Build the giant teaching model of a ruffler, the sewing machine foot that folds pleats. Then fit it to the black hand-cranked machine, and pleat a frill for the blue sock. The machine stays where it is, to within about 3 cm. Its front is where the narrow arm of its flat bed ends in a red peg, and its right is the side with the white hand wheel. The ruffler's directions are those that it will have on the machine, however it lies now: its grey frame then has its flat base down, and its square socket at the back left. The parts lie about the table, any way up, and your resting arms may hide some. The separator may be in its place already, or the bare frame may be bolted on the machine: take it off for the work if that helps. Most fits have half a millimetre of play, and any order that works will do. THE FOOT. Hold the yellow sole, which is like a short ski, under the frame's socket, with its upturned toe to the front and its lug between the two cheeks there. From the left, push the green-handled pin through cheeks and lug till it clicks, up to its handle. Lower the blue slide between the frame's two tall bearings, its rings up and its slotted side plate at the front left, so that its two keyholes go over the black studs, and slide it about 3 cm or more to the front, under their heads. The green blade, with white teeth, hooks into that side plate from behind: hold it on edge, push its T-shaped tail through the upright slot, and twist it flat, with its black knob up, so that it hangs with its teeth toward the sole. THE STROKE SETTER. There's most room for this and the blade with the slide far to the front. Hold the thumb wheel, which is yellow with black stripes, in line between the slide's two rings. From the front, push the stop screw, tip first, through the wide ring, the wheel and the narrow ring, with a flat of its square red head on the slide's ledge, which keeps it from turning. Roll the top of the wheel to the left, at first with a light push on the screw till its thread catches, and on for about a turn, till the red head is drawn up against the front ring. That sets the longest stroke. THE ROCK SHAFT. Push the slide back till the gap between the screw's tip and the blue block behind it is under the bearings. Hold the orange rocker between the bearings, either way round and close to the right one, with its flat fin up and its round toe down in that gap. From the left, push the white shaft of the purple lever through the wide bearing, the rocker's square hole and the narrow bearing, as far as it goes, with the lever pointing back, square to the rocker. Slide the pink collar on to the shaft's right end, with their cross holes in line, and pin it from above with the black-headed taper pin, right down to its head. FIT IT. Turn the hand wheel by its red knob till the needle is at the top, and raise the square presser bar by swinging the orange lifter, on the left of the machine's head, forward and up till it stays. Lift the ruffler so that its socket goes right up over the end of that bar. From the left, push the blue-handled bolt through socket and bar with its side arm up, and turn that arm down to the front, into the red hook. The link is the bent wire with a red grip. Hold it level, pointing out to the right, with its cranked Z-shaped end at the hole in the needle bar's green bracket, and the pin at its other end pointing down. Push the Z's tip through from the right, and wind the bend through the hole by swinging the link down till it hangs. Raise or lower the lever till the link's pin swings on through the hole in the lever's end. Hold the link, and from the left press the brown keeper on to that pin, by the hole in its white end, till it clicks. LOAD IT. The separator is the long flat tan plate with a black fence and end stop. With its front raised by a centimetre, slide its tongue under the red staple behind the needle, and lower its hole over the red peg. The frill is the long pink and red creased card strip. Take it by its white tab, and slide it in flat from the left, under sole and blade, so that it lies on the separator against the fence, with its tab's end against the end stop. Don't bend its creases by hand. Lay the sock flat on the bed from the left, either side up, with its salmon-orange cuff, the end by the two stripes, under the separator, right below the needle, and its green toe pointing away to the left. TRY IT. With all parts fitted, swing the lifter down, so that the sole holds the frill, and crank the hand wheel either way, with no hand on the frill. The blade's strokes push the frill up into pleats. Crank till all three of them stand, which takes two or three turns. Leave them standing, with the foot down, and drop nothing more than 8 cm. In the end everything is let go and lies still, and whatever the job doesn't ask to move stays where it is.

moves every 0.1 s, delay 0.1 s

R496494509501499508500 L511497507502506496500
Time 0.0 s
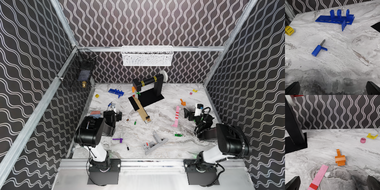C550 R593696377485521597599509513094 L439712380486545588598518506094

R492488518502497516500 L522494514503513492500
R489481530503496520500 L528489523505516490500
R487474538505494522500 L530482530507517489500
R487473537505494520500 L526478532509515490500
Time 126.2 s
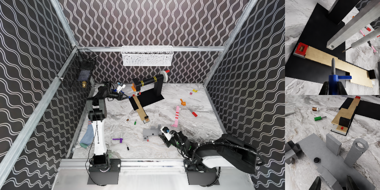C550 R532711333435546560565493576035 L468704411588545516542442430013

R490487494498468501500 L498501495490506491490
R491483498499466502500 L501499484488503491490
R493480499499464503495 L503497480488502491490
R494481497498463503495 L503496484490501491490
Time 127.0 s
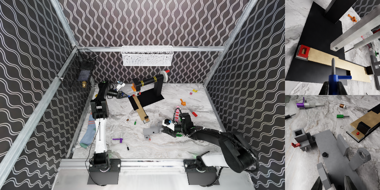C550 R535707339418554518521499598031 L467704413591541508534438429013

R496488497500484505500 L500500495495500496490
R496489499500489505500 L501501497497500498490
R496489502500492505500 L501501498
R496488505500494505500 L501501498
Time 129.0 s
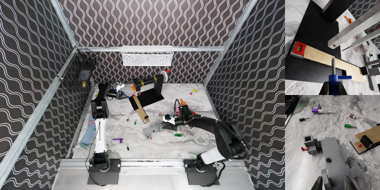C550 R534702343413550501501500600031 L467705411593537506531433433013

L499498500
R500496494496497497500 L500498500
R499492487491493495500 L500498500
R495473491491489495500 L500498500
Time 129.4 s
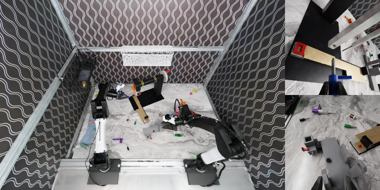C550 R534702343413550501501500600031 L467705411593537506531433433013

R491460495492487496500 L499498500
R486460502499484499500
R483469504503483501500
R483501503502484501500
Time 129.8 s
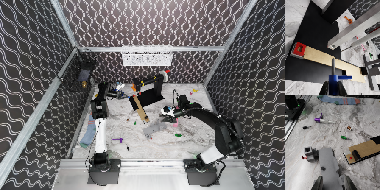C550 R530686350414551493489496599031 L467705411593537506531433433013

R484524504501485501500
R488529500500489500500
R491531497499491500500
R492525495500492501500
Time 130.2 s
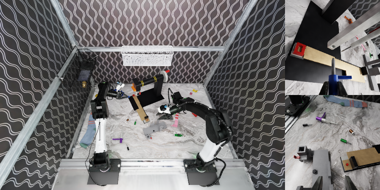C550 R526692354415551483477494597031 L467704411592538506532433433013

R492524496501492501500
R493524495500493501500
R494518494500494501500
R495514493498496500500
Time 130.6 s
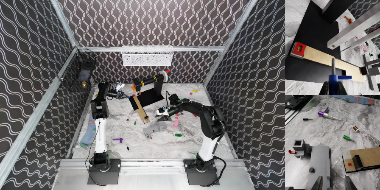C550 R524700354416550479472493596031 L467704411592538506532433433013

R496512492497497500500
R497511491495498499500
R497512490494498499500
R498512489494498498500
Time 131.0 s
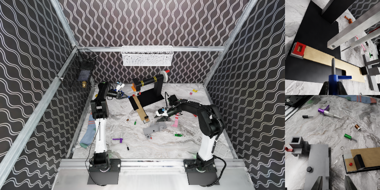C550 R524703355416550478470492595031 L467704411592538506532433433013

R498512489493498498500
R498511489494498498500
R498509490494498498500
R498506490495498499500
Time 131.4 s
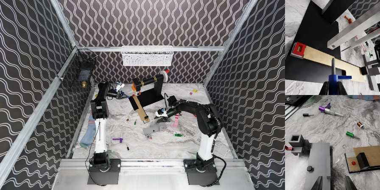C550 R523705354417550476470495595031 L467704411592538506532433433013

R498504490496498499500
R499503490496498499500
R499503490496498499500
R499503490496498499500
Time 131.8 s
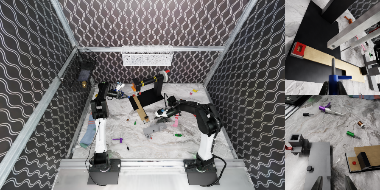C550 R523706354417550476469495595031 L467704411592538506532433433013

R499502491496499499500
R500502493496499499500
R500502495
R501502497
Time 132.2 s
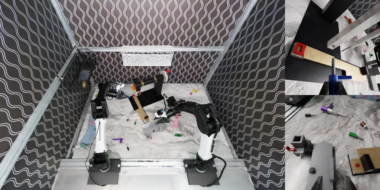C550 R523706353418550473468497595031 L467704411592538506532433433013

hold
hold
hold
hold
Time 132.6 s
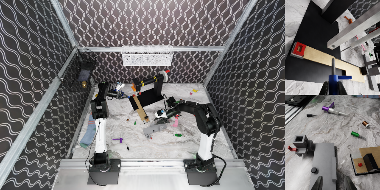C550 R523707352418550472468499595031 L467704411592538506532433433013

R496503503502500501500
R492506506504501501500
R489511504503500501500
R488513501
R491515498
R493514498
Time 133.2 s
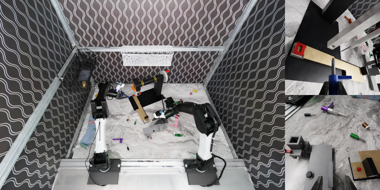C550 R520709352418550472466497594031 L467704411592538506532433433013

R494512499
R494511500500501499500
R496509500
R498509498499501499500
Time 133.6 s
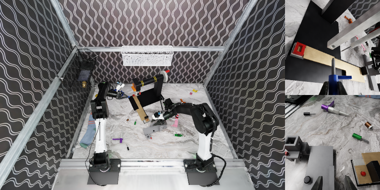C550 R518712351418549472466497594031 L467704411592538506532433433013

R499509497498501498500
R500508497
R500507498
R501505499
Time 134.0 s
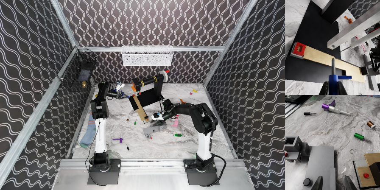C550 R517713350418549471466498594031 L467704411592538506532433433013

R501505499
R501505499
R501505499
R501504500
R501503500
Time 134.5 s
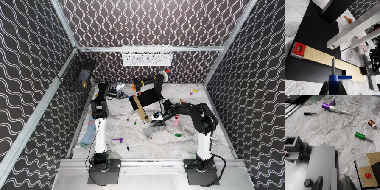C550 R517713350418549471466499594031 L467704411592538506532433433013

R501502501
R501502501
R501502501
hold
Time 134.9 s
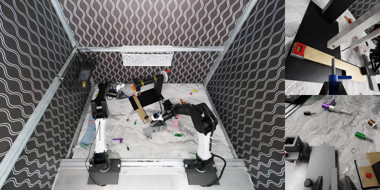C550 R517714350418549471467500594031 L467704411592538506532433433013

R501502501
hold
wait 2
R500501500501500500470
R500501500501500500470
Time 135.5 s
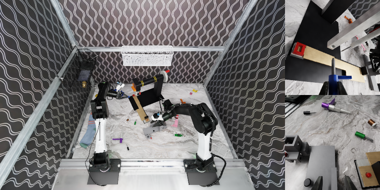C550 R517714350418550471467500594031 L467704411592538506532433433013

R501501499500500499480
R501502499500499499495
R501502499501499499495
R501501499501499499494
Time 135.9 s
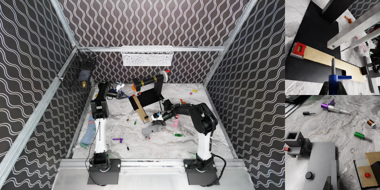C550 R517713350418549472467500594007 L467704411592538506532433433013

hold
hold
hold
hold
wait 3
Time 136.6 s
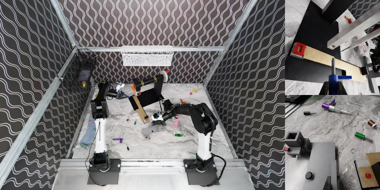C550 R517713350418549471466499594007 L467704411592538506532433433013

hold
hold
R500502501
R500501501
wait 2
R502497498498501499494
R503491495496501498494
R503481496496501497494
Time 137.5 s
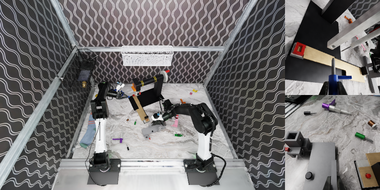C550 R517713350418549471466499594007 L467704411592538506532433433013

R503471497496501497494
R502464503497504495494
R502459509498508494494
R499456516500511495494
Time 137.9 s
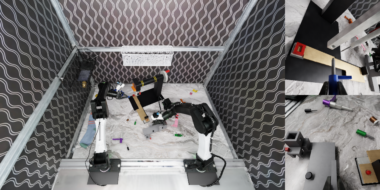C550 R518712350422556471467503594007 L467704411592538506532433433013

R495453521501512497494
R492452522501513499494
R491452522501514500494
R491451520501515501494
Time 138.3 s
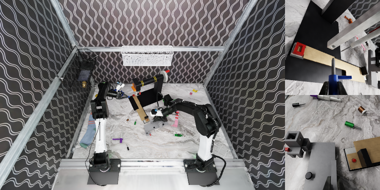C550 R520708356429567480477504597007 L467704411592538506532433433013

R491450521501515502494
R491447522502515504494
R491446522503516505494
R490442525506516507494
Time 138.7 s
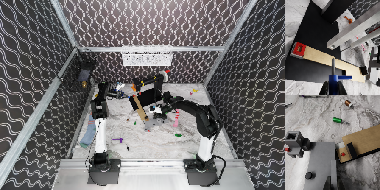C550 R520705361434574488490507599007 L467704411592538506532433433013

R490438529508517508494
R489438528508517510494
R489439527508517511494
R489438532512517512494
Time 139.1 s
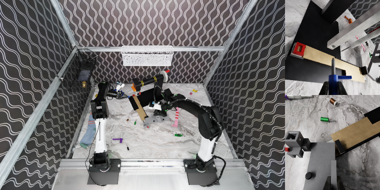C550 R521701365439579497504507600007 L467704411592538506532433433013

R489435538515518512494
R489437538516514514494
R488438538518511515494
R488438544520512515494
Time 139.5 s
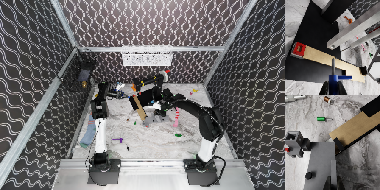C550 R521699365442582500515511598007 L467704411592538506532433433013

R487439544521511515494
R487439544522510515494
R486439544523508516494
R487439544523507516494
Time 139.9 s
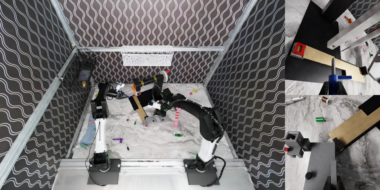C550 R521699365443582501519513597007 L467704411592538506532433433013

R487439544524506516494
R487439544524506516494
R487442543524506516494
R486447547524508515494
